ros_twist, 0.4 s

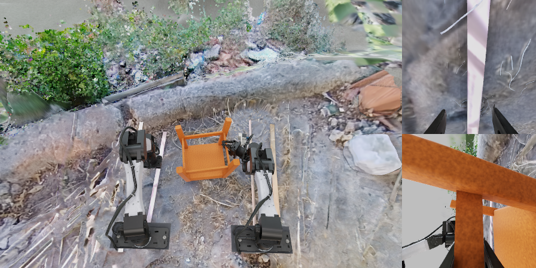R 526 -106 142, 52 85 -6, -5 -5 -100, 27. L 409 288 61, -1 -1 -100, -3 -100 1, 51. Camera -126 -22 1330, 51 4 -86, 3 -100 -2

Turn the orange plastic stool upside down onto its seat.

right_twist: {linear: {x: 0.000, y: 0.000, z: 0.000}, angular: {x: 0.01, y: 0.01, z: 0.01}}
right_gripper: {position: 0.000}
left_twist: {linear: {x: -0.002, y: -0.002, z: -0.001}, angular: {x: 0.00, y: 0.00, z: 0.00}}
left_gripper: {position: 0.050}
